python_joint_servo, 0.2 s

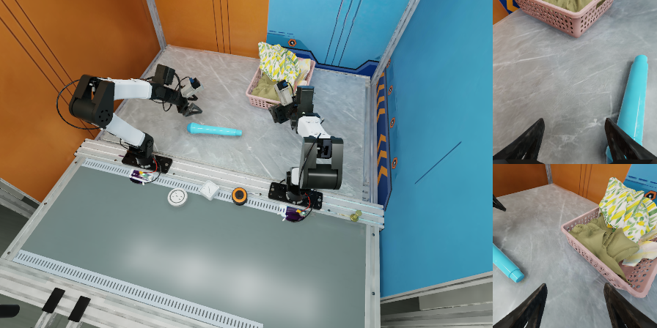R joints 12 60 30 -3 -26 -20, 298 -167 146, 65 58 -49, 69 -72 6, 71. L joints -8 70 31 -13 31 38, 280 179 85, 46 -58 -67, -82 -57 -7, 76. Camera -461 -240 888, 52 14 -84, 26 -97 0
right.servo_j([0.209, 1.049, 0.526, -0.048, -0.449, -0.344])
right.gripper.move(0.071)
left.servo_j([-0.142, 1.215, 0.547, -0.221, 0.543, 0.656])
left.gripper.move(0.076)

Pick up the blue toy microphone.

right.servo_j([0.289, 1.058, 0.625, -0.244, -0.582, -0.473])
right.gripper.move(0.070)
left.servo_j([-0.187, 1.181, 0.634, -0.543, 0.656, 0.866])
left.gripper.move(0.075)
